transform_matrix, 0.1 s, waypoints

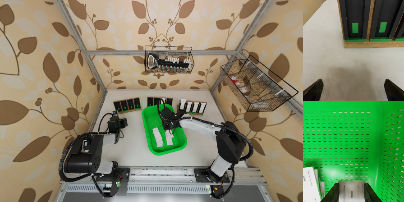R 302 -52 62, 29 9 -95, 24 -97 -2, 38. L 361 340 43, 80 19 -56, 22 -97 -2, 94. Camera -47 61 792, 63 1 -77, 1 -100 -1
right matrix: 0.926 0.236 0.294 0.302 0.220 -0.972 0.087 -0.052 0.306 -0.016 -0.952 0.062; gripper: 0.038
left matrix: 0.552 0.224 0.803 0.361 0.114 -0.974 0.194 0.340 0.826 -0.016 -0.563 0.043; gripper: 0.094

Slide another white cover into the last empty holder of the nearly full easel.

right matrix: 0.938 0.236 0.256 0.290 0.229 -0.972 0.057 -0.054 0.262 0.005 -0.965 0.040; gripper: 0.033
left matrix: 0.551 0.224 0.804 0.361 0.113 -0.975 0.194 0.340 0.827 -0.016 -0.563 0.044
